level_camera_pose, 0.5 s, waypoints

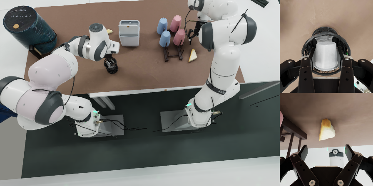R 397 1020 666, -11 71 -70, 99 0 -15, 87. L -208 1002 522, 2 100 -3, 63 -4 -77, 43. Camera 1098, -1 96 29, 100 1 0
R599755416489571430599500485087 L448751381502600497563496423043

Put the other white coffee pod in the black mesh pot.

R599755416489571430599500485088 L447752380500600499562499421003
